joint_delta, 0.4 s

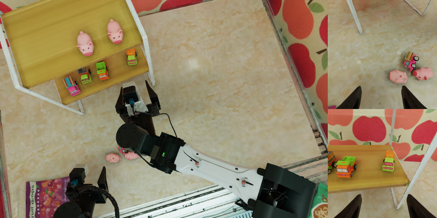R joints 52 116 76 16 52 16, 421 31 185, 97 -4 -24, -3 -100 5, 70. L joints -20 34 12 -15 -3 -3, 227 229 88, 76 -22 -61, -27 -96 0, 60. Camera 235 -2 769, 18 -5 -98, -27 -96 0

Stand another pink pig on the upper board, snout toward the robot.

R374303370391391476500 L381545436597461465501
